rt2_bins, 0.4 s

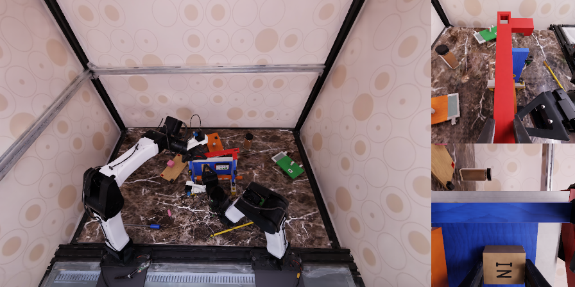R 334 -11 150, 95 30 1, 0 -2 100, 42. L 356 -5 235, 2 -84 -54, -100 -3 1, 20. Camera -121 -72 885, 64 2 -77, 2 -100 -1

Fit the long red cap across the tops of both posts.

0 128 128 127 128 129 127 255 128 129 124 142 131 129 255
